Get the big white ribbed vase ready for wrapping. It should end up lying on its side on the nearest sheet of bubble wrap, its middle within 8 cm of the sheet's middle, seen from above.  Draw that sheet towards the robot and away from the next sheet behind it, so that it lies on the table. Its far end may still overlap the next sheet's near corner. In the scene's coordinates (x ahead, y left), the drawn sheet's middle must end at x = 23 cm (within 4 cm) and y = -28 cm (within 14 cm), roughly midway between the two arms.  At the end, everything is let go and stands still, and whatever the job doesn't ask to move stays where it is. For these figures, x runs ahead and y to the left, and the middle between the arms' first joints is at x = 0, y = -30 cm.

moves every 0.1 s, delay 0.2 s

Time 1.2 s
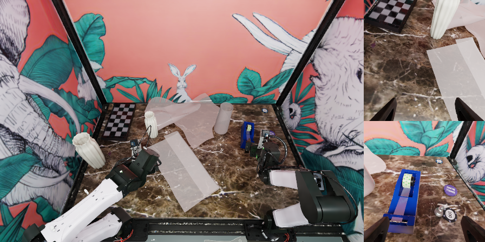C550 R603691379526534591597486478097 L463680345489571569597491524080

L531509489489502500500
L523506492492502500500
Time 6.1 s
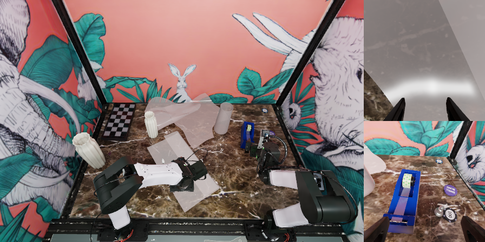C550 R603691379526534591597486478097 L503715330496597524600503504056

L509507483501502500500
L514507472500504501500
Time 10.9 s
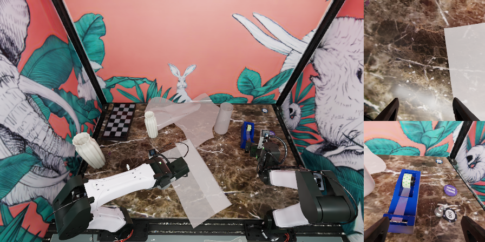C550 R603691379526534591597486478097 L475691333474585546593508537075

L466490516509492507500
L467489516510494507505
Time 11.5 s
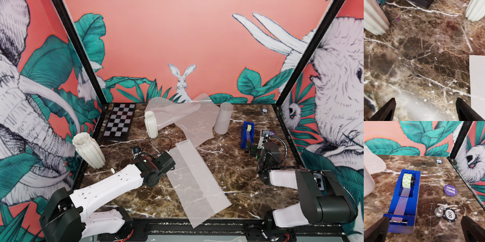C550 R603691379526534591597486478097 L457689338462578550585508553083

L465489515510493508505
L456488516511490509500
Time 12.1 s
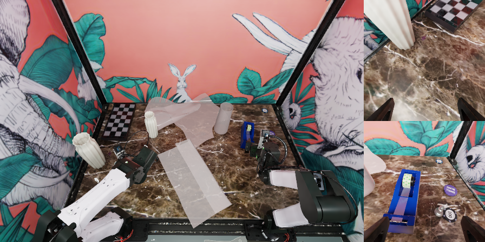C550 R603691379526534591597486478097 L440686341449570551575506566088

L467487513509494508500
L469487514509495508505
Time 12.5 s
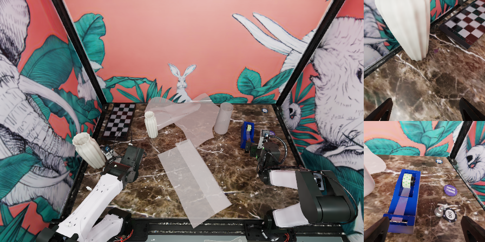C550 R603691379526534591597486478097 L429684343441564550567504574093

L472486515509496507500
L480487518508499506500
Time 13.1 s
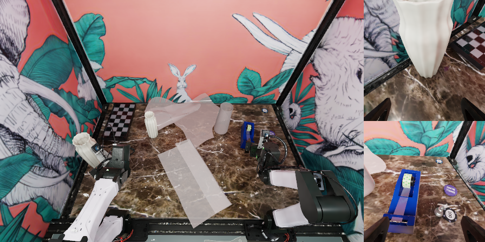C550 R603691379526534591597486478097 L416682345432555549561504579096

L490492514506501503500
L491493514505501503500
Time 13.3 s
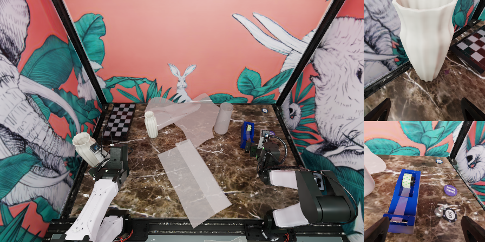C550 R603691379526534591597486478097 L415682346432553550560503580096

L491494514505501503500
L494494513504501503500
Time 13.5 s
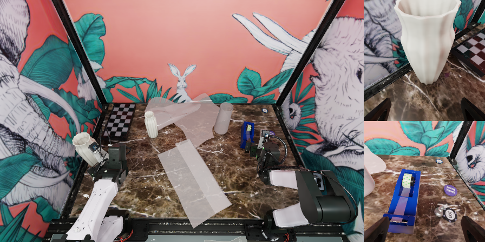C550 R603691379526534591597486478097 L413681347431552550560502580096

L496495511504501502500
L498495509503501501500
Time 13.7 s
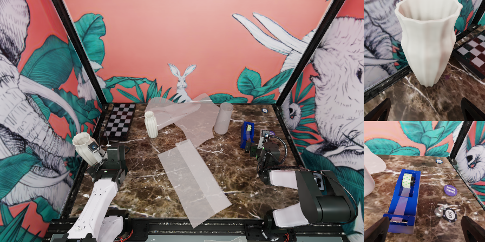C550 R603691379526534591597486478097 L412681348430551551560502580096

L498496508503501501500
L497496507
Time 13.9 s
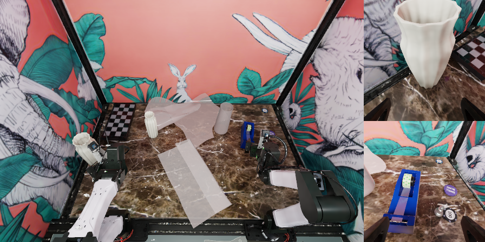C550 R603691379526534591597486478097 L412681348430550551560502580096

L497496507
L497496507
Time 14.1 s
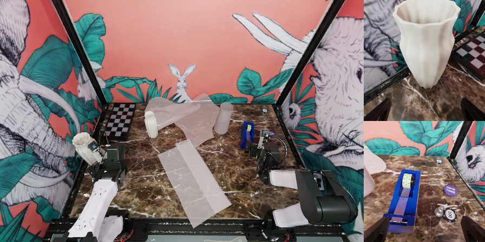C550 R603691379526534591597486478097 L412681348430550552561502580096

L498495507
L498495507
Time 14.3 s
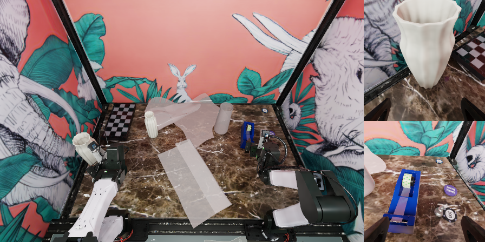C550 R603691379526534591597486478097 L412681348430550552561502580096

L498495507
L498495507
L498495507
L498496506
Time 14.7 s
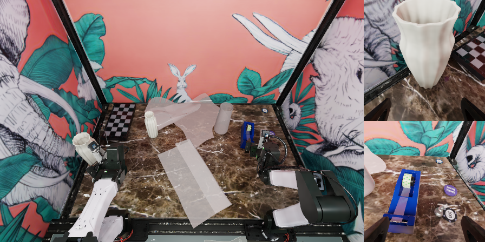C550 R603691379526534591597486478097 L412681348430550552561502579096

L499497505
L499498503
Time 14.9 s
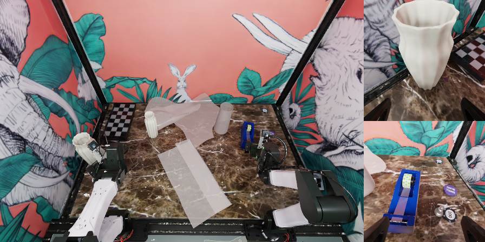C550 R603691379526534591597486478097 L412681349430549552561501579096

L500499502
hold
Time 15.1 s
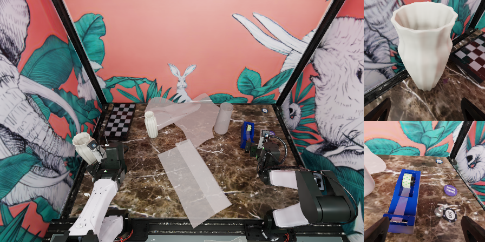C550 R603691379526534591597486478097 L412680350430548553561501579096

hold
hold
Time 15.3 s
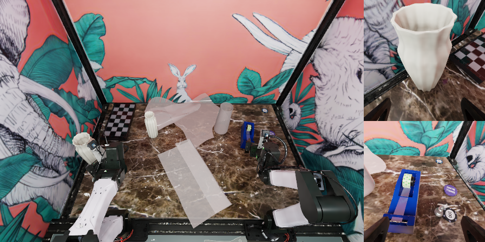C550 R603691379526534591597486478097 L411680350430548553561501579096

L489500508502500502500
L479500515504500505500
L473500520505500506500
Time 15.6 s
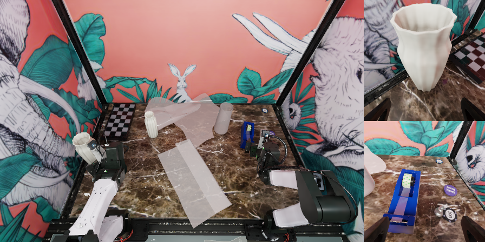C550 R603691379526534591597486478097 L411680350430548553561501579096

L475497524506502507500
L485491522507503506500
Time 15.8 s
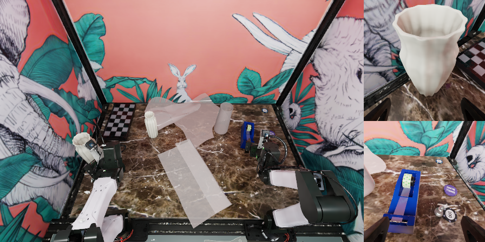C550 R603691379526534591597486478097 L407682351428547551559502581096

L487488521508503506500
L488489519507503505500
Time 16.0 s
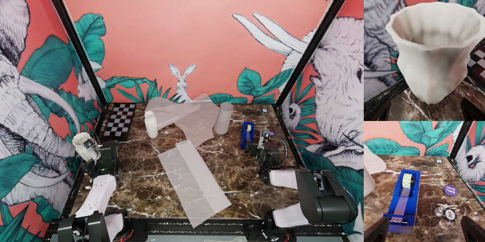C550 R603691379526534591597486478097 L403683354427545551558503581096

L485492516506502505500
L490494512505502503500
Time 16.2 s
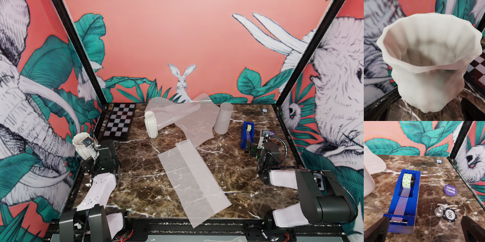C550 R603691379526534591597486478097 L401682357426541553559502581096

L493493511505502503500
L494493510504502503500
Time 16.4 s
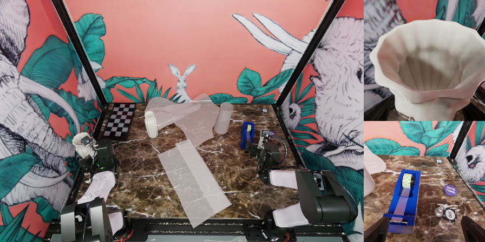C550 R603691379526534591597486478097 L398682358425539554559502581096

L493496510503502503500
L493496509503501503500
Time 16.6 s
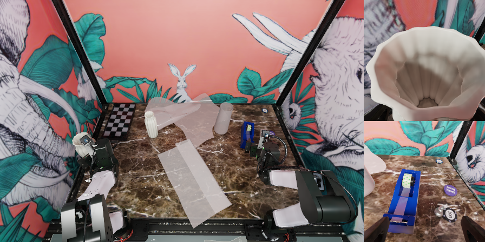C550 R603691379526534591597486478097 L397681360425537555560501580096

L493495509504501502500
L493495509504501502500
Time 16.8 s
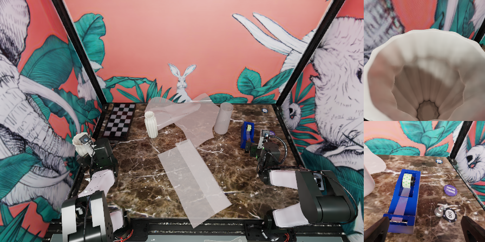C550 R603691379526534591597486478097 L396682361425536555560502580096

L494494508504501502500
L496494507503501502460
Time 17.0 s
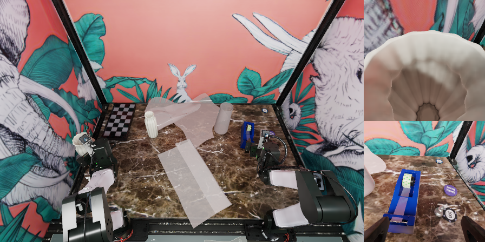C550 R603691379526534591597486478097 L395682362425535555560502580096

L498493505503501501460
L499494504503501501460
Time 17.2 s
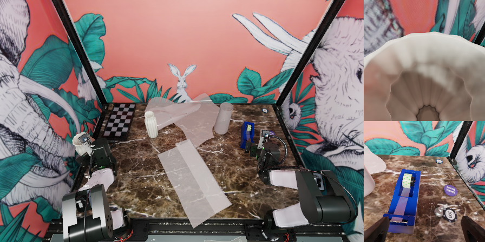C550 R603691379526534591597486478097 L394682362425535556560502580092

L499494504503501501460
L499494504503501501460
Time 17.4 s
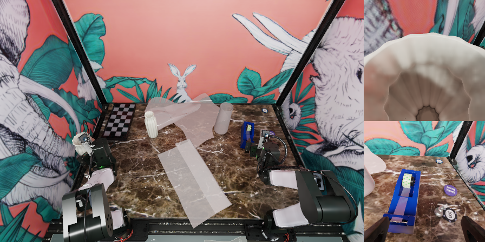C550 R603691379526534591597486478097 L394682362425534556560502580087

L499494503
L499494503
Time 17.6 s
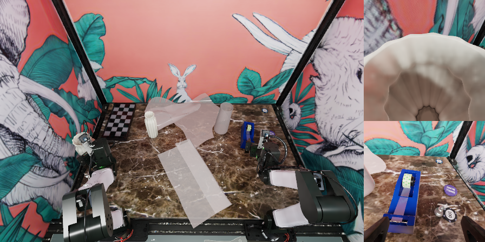C550 R603691379526534591597486478097 L394682363425534556560502580087

L499494503
L499494503
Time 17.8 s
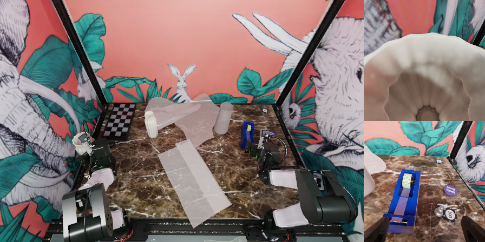C550 R603691379526534591597486478097 L394682363425534557561502579087

L499494503
L499494503
L499494502
L499495502
L499496501
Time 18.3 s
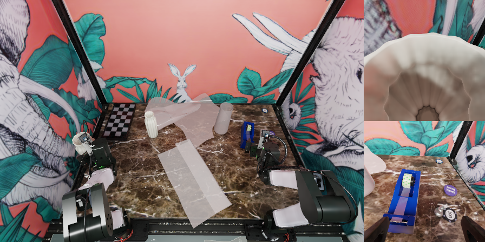C550 R603691379526534591597486478097 L394682363425534557561501579087

L500497501
L500498501
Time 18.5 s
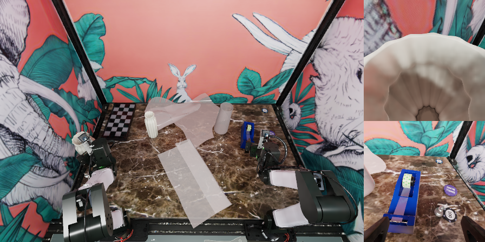C550 R603691379526534591597486478097 L394681363425533557561501579087

L500498501
L500498501
L500498501
L500498501
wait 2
L500479500
L500459500
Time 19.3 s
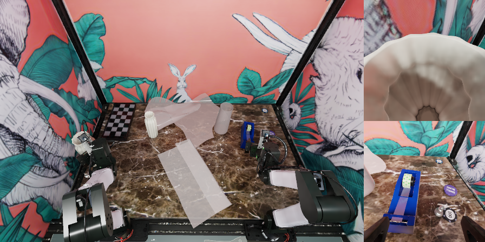C550 R603691379526534591597486478097 L394681363425533557561500579087

L500439500
L500429500
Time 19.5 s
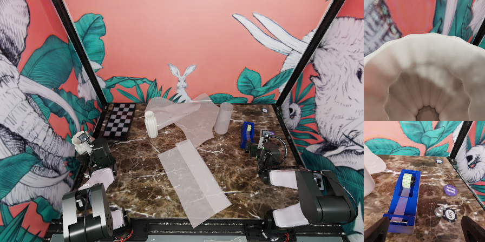C550 R603691379526534591597486478097 L394680363425533557561501579087

L501456497
L502488494494500498490
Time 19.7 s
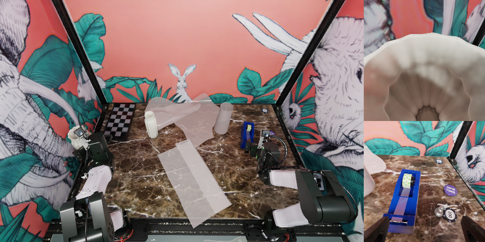C550 R603691379526534591597486478097 L393668365425530559561498579087

L502510493491500497490
L502510494493500498490
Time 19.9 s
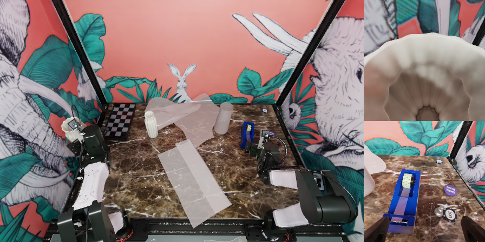C550 R603691379526534591597486478097 L393658365424527560561496579087

L501503496496500499490
L501500497
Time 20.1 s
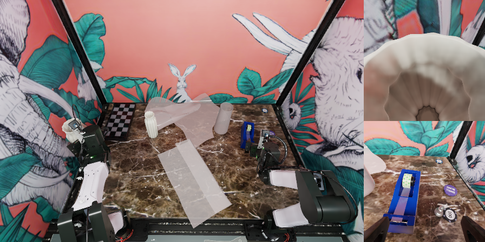C550 R603691379526534591597486478097 L393660365425531558561499579087

L501499498
L500498498
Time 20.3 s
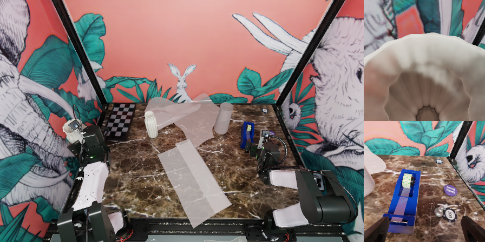C550 R603691379526534591597486478097 L394661364425532558561500579087

L500498498
L500498498
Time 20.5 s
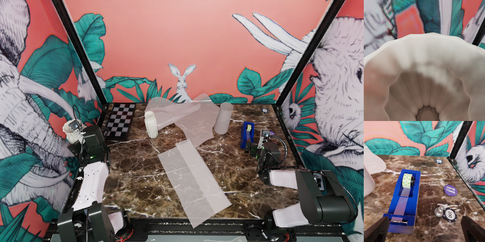C550 R603691379526534591597486478097 L394661364425532558561500579087

L501498498
L500498498
L500498498
L500498498
L501498498
L512495507496501497490
L523492517493501494490
L531488524492501493490
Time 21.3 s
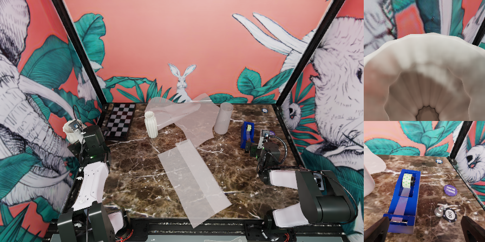C550 R603691379526534591597486478097 L394662364425533557561501579087

L535492522490501491490
L534500514487499490490
